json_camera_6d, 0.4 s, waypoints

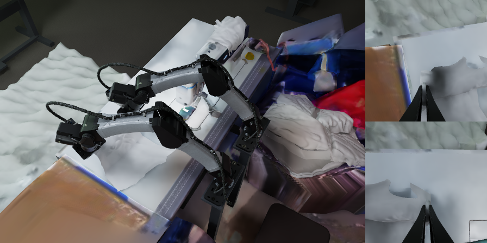R -233 -24 1285, -40 33 86, 51 -69 50, 9. L -351 98 1183, -26 21 94, 69 -63 34, 9. Camera 1097, 0 -61 -79
{"right": {"position": [-0.233, -0.024, 1.285], "rotation": [-0.759, -0.642, -0.111, 0.513, -0.694, 0.505], "gripper": 0.009}, "left": {"position": [-0.351, 0.098, 1.183], "rotation": [-0.669, -0.743, -0.019, 0.694, -0.635, 0.339], "gripper": 0.009}}

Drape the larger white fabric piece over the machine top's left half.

{"right": {"position": [-0.162, -0.082, 1.157], "rotation": [-0.622, -0.744, -0.243, 0.533, -0.630, 0.565], "gripper": 0.000}, "left": {"position": [-0.276, 0.046, 1.054], "rotation": [-0.550, -0.818, -0.167, 0.718, -0.566, 0.405], "gripper": 0.000}}
